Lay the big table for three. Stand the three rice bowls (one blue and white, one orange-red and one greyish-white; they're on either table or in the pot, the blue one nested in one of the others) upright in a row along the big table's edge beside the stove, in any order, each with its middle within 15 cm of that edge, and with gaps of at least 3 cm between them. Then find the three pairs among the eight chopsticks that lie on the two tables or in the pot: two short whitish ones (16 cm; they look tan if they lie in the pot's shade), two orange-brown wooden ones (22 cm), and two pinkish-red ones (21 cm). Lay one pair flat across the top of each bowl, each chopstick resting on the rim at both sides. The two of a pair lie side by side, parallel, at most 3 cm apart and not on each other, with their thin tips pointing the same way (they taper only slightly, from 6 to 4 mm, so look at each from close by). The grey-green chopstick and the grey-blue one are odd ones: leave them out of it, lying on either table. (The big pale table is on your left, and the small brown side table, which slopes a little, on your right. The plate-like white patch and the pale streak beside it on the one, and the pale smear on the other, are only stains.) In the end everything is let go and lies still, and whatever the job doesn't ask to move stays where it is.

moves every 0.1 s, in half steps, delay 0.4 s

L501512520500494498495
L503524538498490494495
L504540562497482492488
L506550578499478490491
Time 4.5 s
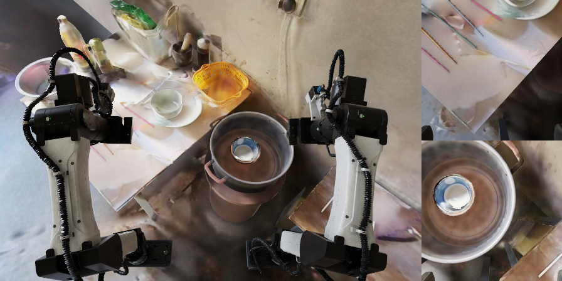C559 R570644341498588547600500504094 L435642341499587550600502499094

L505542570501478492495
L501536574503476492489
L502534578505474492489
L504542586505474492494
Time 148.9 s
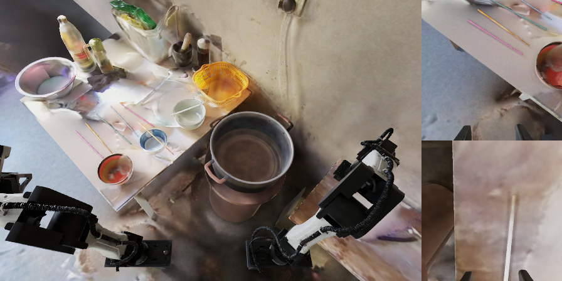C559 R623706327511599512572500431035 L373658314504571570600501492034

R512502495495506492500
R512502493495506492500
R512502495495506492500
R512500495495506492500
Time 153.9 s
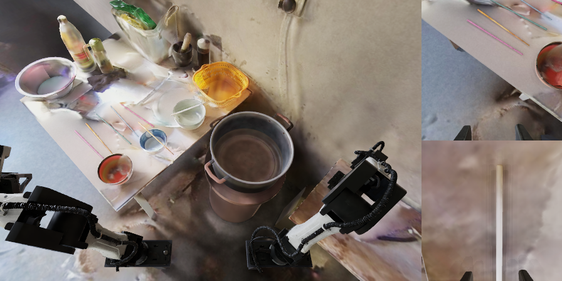C559 R621717320506600501567497426035 L373658314504571570600501492034

R491522489493498509500
R491522489493498509500
R489524487493498509500
R489522489493498509500
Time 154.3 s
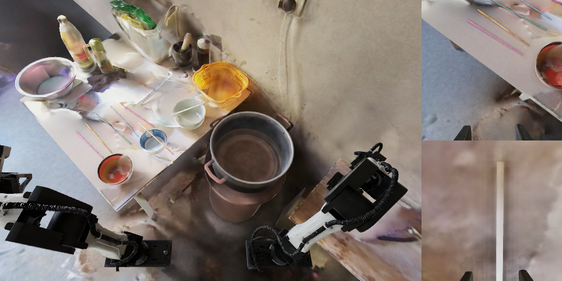C559 R620719319504600500567497426035 L373658314504571570600501492034

R500500500500500500500
hold
R500500500
R498498498
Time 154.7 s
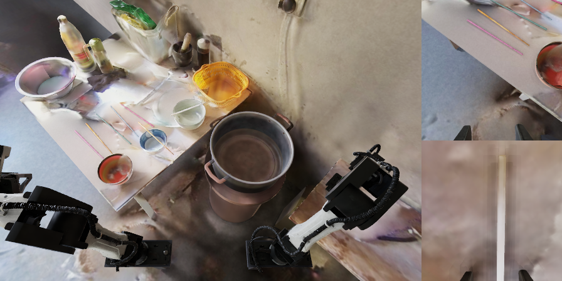C559 R620721319502600498567497426035 L373658314504571570600501492034

R498496498
R498494498
R498492500
R498490500
R498488500
R498488500
R498492498
R498496498
R498498498
R498500500
R498500500500500500464
R498500498500500500464
R496500498500500502486
R496500496
R494500496
R494500496
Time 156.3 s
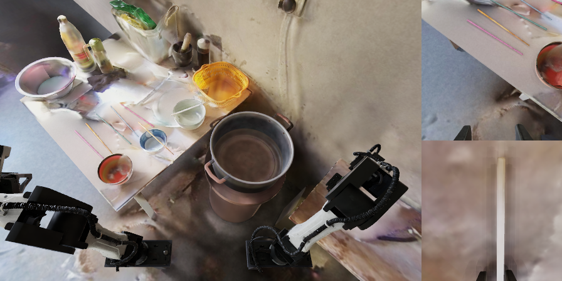C559 R620721319503600498567497426014 L373658314504571570600501492034

R494500496
R494500496
R494500496
R494500496
R494500496
R494500496
R494500496
R494500496
R494500496
R494500496
R496500498
R496500498
R496500496
R496500496
R496500496
R496500496
R496500496
R496500496
R496500498
R496500498
R496500498
R496500498
R496500498
R496500496
R496500498
R496476498
R494452498
R484418507500500498496
R483390521504502494496
R465376547511504485496
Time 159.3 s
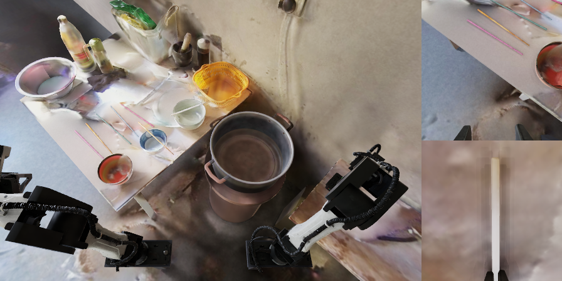C559 R620721319503600499567497426004 L373658314504571570600501492034

R438380561515506485496
R414392564515510487496
R410398565517514487496
R415400568519518489496
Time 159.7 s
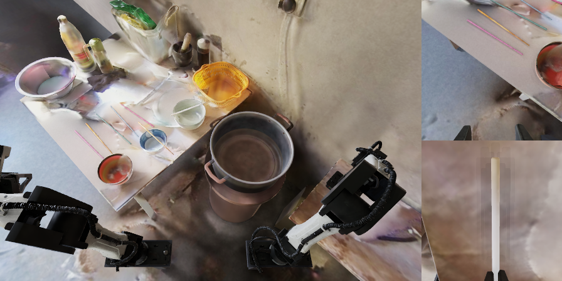C559 R616714317500600496567497426004 L373658314504571570600501492034

R415398570521522488496
R427414565523522490496
R436430559522522492496
R444444554522522492496
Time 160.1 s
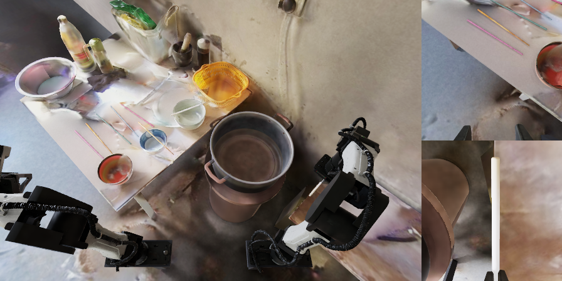C559 R600696327505600502569498428004 L373658314504571570600501492034

R467454546520520493496
R464460553522518494496
R456462559526516494496
R445460568528516494496
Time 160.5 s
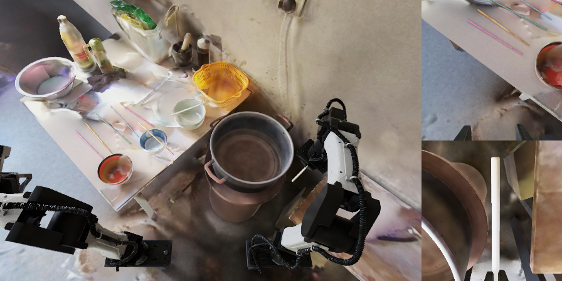C559 R585686336507599508566502425004 L373658314504571570600501492034

R456464563528512494496
R459464571530514496496
R455466577532516498496
R444466588534514500496
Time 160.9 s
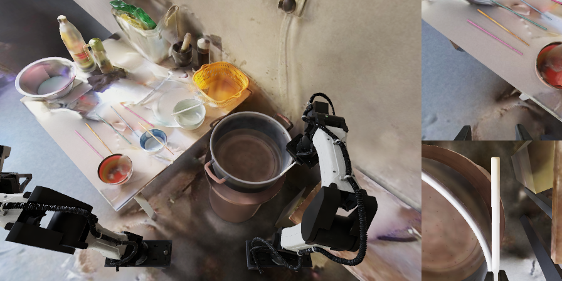C559 R578685339508599510563503422004 L373658314504571570600501492034

R454470584532512500496
R454476586530514502496
R448478590530514504496
R435474597532512504496
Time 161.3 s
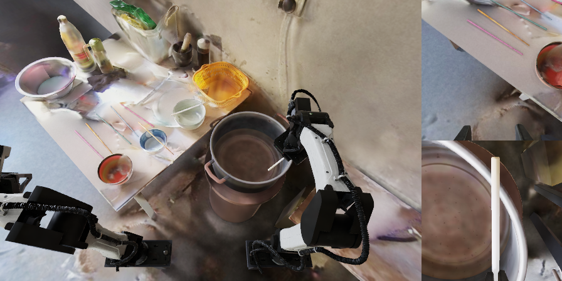C559 R566683343507599515561507421004 L373658314504571570600501492034

R446474588532510504496
R446472588532512506496
R442472590532514506496
R427472599533512508496
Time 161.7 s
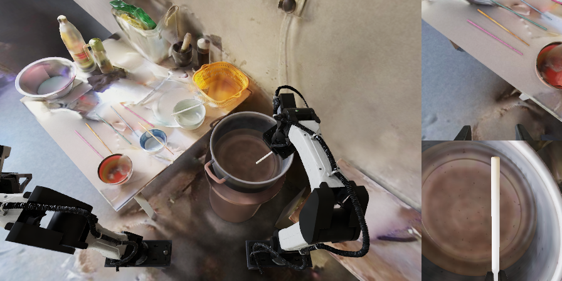C559 R557682349506598520559513421004 L373658314504571570600501492034

R438474589530510506496
R440472589531512508496
R436470589531512510496
R423470598533512512496
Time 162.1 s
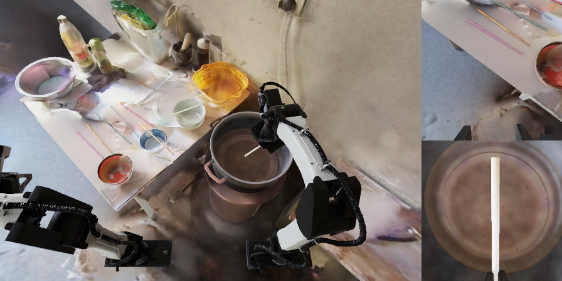C559 R548682355504597526557519420004 L373658314504571570600501492034

R434472587529510510496
R434472585529510512496
R432470589529512512496
R419470596531510514496
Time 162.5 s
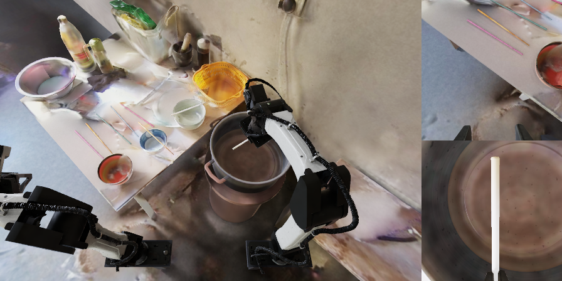C559 R538682362501595531555525420004 L373658314504571570600501492034

R430472585529508512496
R430474583529510512496
R426470586529512514496
R413468595531510516496
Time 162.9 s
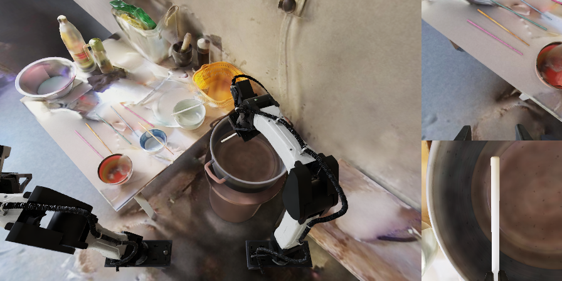C559 R529681368498594535553531421004 L373658314504571570600501492034

R426472582529508514496
R426474580527508514496
R424474584527510516496
R410474593529510518496
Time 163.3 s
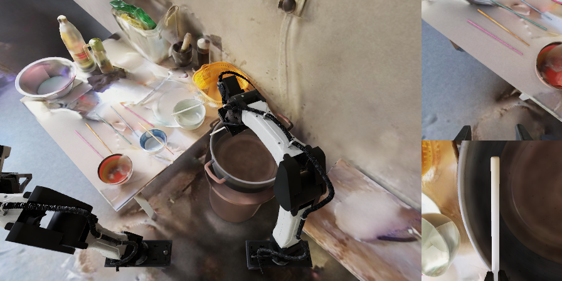C559 R519681375495592539550536421004 L373658314504571570600501492034

R425478578525508514496
R425486576525508514496
R422490580525510516496
R414492584527510518496
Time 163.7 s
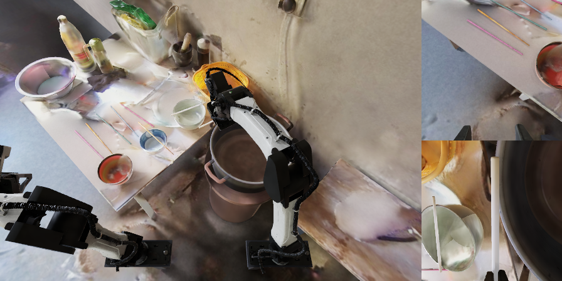C559 R509680381492589544547542423004 L373658314504571570600501492034

R423494576525508516496
R433494569525508516496
R441490566525508514496
R445488566525508514496
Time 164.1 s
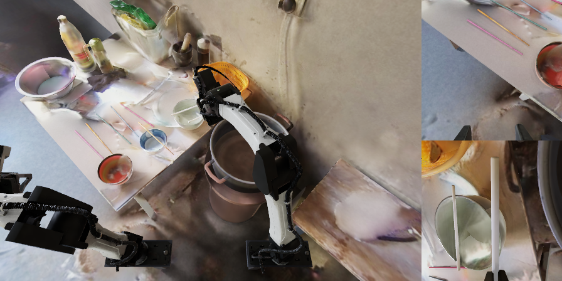C559 R499682388489588547544547423004 L373658314504571570600501492034

R446490562525506514496
R452490556523506512496
R456488553523506512496
R456484555523506512496
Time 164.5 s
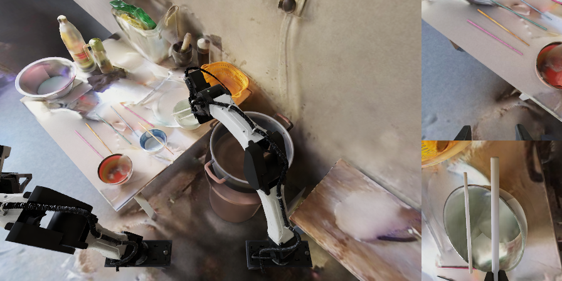C559 R492685392487586549542550424004 L373658314504571570600501492034

R458484553521506513496
R458484551521504513496
R459486549521504511496
R463484545521504511496
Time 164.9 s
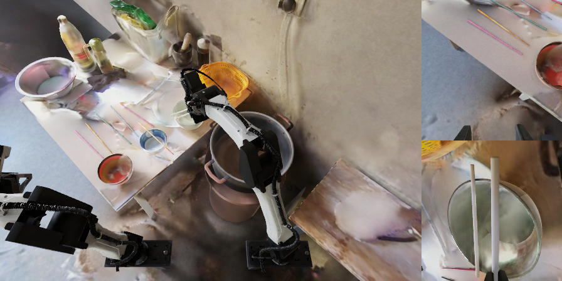C559 R488688395485585551540552425004 L373658314504571570600501492034

R467482542521504511496
R471480540519504509496
R473480540519504509496
R475480538519504509496
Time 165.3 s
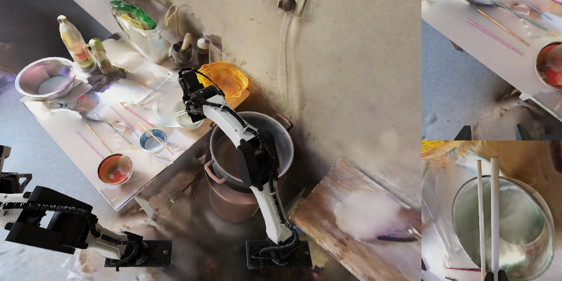C559 R486688397484584552539553425004 L373658314504571570600501492034

R477484536519504507496
R477484536517504507496
R476484534517504507496
R476484534517504509496
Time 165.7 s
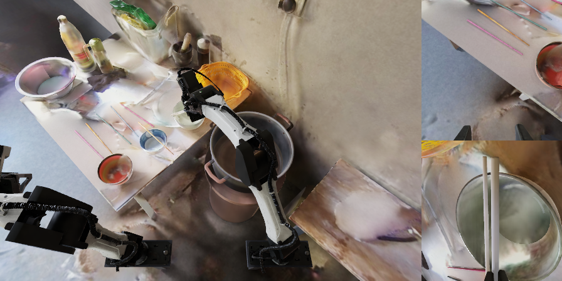C559 R485688397483583553538555425004 L373658314504571570600501492034

R476484534517504507496
R476486534517504507496
R476486534517504507496
R476486534517504507496
R476486534517504507496
R476486534517504507496
R478484532517504507496
R484484525515502507496
R489484519510502505496
R493486515508502505496
R495488512506502504496
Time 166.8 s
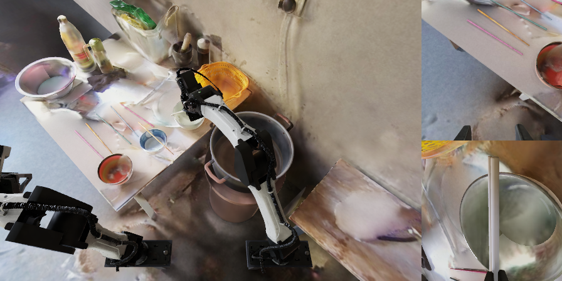C559 R483688399484582555537557426004 L373658314504571570600501492034

R495490512506500504496
R495490510506500504496
R495490510506500504496
R495490510504500504496
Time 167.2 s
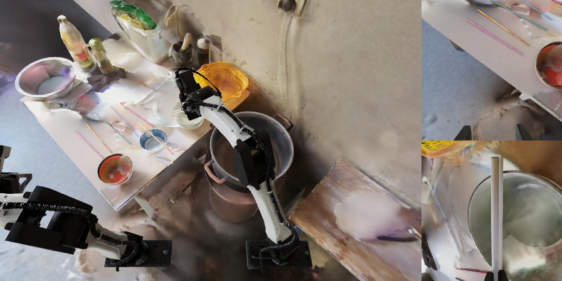C559 R482688400483580557536559428004 L373658314504571570600501492034

R497492508
R497492508
R497494508
R497494508
R497498508
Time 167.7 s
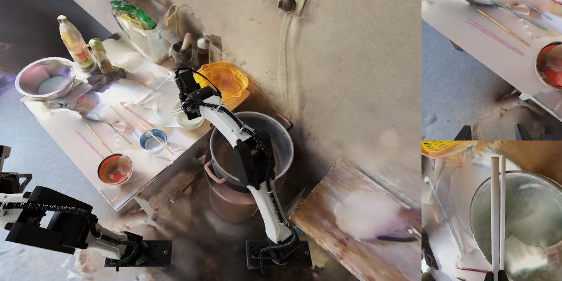C559 R482687401483580558536560428004 L373658314504571570600501492034

R497504510
R497508510
R497514512
R497520512500498500496
R499524510
R501528510
R501520510
R499510510
R499516508
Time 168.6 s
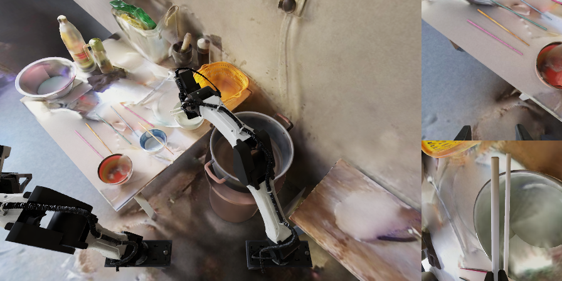C559 R482688402483579558535560429004 L373658314504571570600501492034

R500524506498498500496
R502530506
R502534504496498496496
R502532504
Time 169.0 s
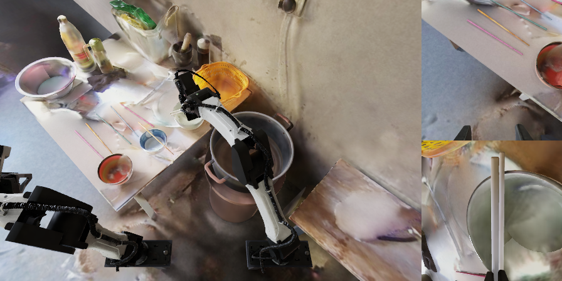C559 R481690402483580558536560428004 L373658314504571570600501492034

R502530504
R504526504498498498496
R504528504496498498496
R504534504
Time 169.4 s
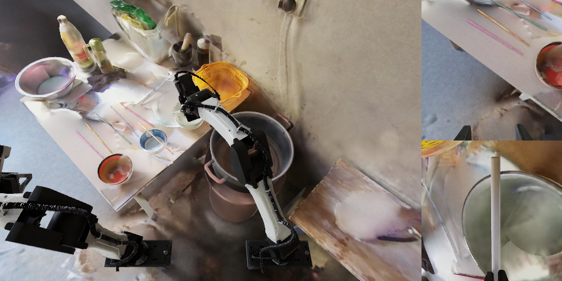C559 R481693402483580557536559428004 L373658314504571570600501492034

R504538502496498496496
R502534502
R502532502496498498496
R504534502
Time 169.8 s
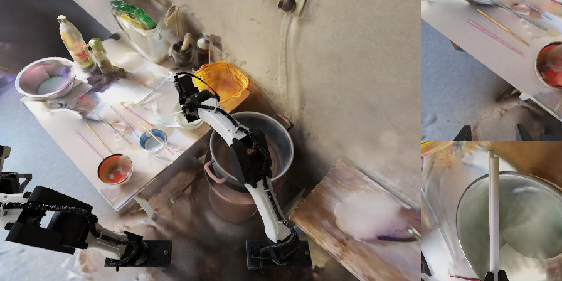C559 R481695402484581556537558427004 L373658314504571570600501492034

R506538502496498496496
R506538500496498496496
R506536500494498496496
R506538500494498496496
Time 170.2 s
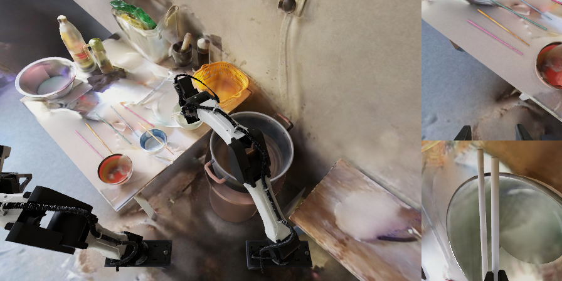C559 R481697402485582555537557426004 L373658314504571570600501492034

R506540500494498496496
R506542500494498496496
R500500500500500500496
hold
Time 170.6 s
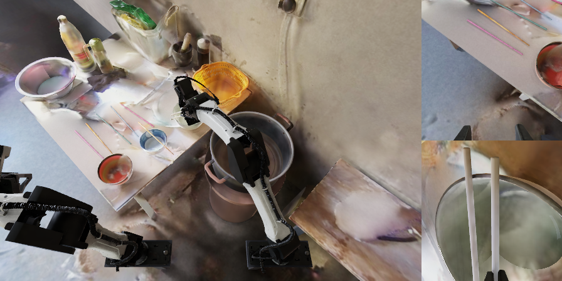C559 R481700402486583554538555425004 L373658314504571570600501492034

hold
hold
R502502500500500500521
R502502500500500500521
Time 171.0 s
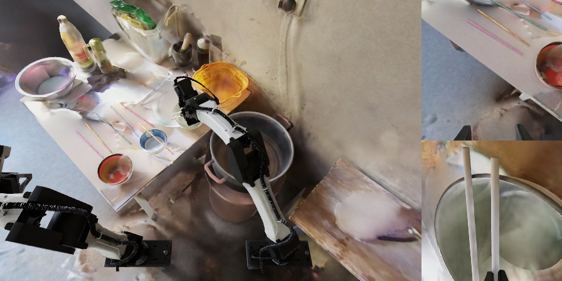C559 R481701402485583554538555426004 L373658314504571570600501492034

R502502500500500500516
hold
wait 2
R502480500502500502500 L501510516496496496500
R500458502506500504500 L504522532491492491500
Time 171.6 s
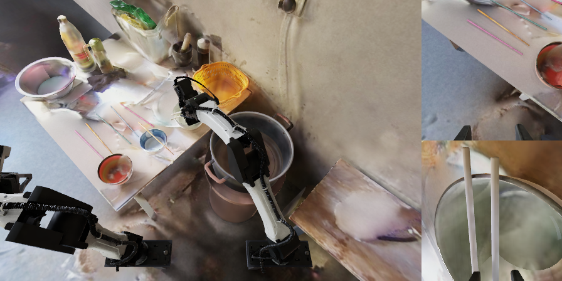C559 R481701402485583554538555426023 L373658314504571570600501492034

R500440502508500505500 L506538554485486487500
R500422502513500509500 L505548568479482485500
R500420502513500509500 L498536552483482491500
R504390500515498509500 L489534549484476495500
R508368497515498507500 L488538551482472495500
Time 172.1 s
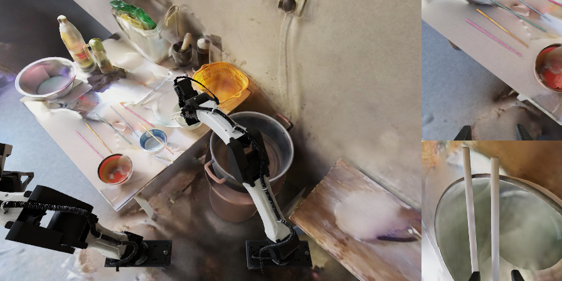C559 R481701402485583554538555426024 L374660317506572569600498494034

R510350495515496507500 L488544561479470493500
R510364493512496505500 L487530549486476499500
R534384475510490499500 L483536549486474499500
R557404458507482489500 L482548555484470497500
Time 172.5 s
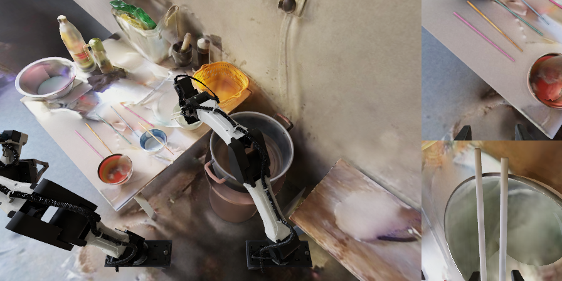C559 R481697402485582555537557426024 L377666326509577563599488499034

R574416447505476486500 L485554567482468497500
R583424450507472483500 L488560577482468497500
R585438452507468483500 L481562574482464499500
R581450452507466483500 L479562572484462503500
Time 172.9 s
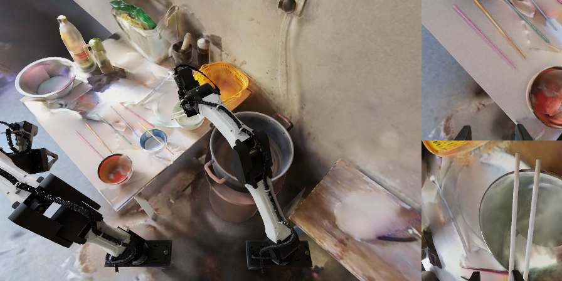C559 R481685403482579559536561429024 L378670334508581558599485507034

R550454468507470491500 L476546552488468505500
R544452471510468493500 L476544554490468507505
R550452466510466493500 L474546560491468509505
R565456453509464489500 L479552574491466509500
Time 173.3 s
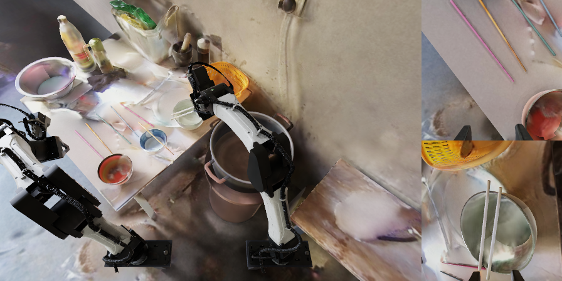C559 R496679393486582555551554433024 L381678346505586550596483521034

R548450466512472493500 L480542560493472509500
R548448468514470493500 L474536562497470510500
R550454464511466491500 L469530568499468514500
R565462453509464487500 L470534582499464516500
